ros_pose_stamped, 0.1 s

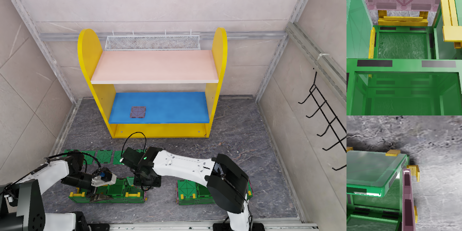R 163 63 97, 2 19 -98, -1 -98 -19, 6. L 160 206 78, -1 -75 -66, -100 1 0, 81. Camera -123 -52 888, 64 0 -77, -1 -100 -1
right_pose: {position: {x: 0.1628, y: 0.0630, z: 0.0972}, orientation: {x: -0.996, y: 0.005, z: -0.007, w: 0.093}}
right_gripper: {position: 0.0058}
left_pose: {position: {x: 0.1603, y: 0.2060, z: 0.0784}, orientation: {x: 0.643, y: -0.647, z: 0.288, w: 0.292}}
left_gripper: {position: 0.0809}

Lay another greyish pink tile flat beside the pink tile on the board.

right_pose: {position: {x: 0.1624, y: 0.0587, z: 0.1051}, orientation: {x: -0.996, y: 0.006, z: -0.002, w: 0.086}}
right_gripper: {position: 0.0000}
left_gripper: {position: 0.0684}
